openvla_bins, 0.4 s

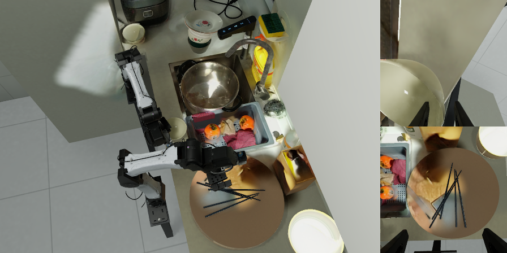R 121 164 1182, 47 31 83, 23 86 -45, 95. L -118 36 1540, 26 30 92, -79 61 3, 33. Camera 1440, -1 -45 -89

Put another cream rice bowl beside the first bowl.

128 128 128 128 128 128 255 119 109 105 132 126 129 92
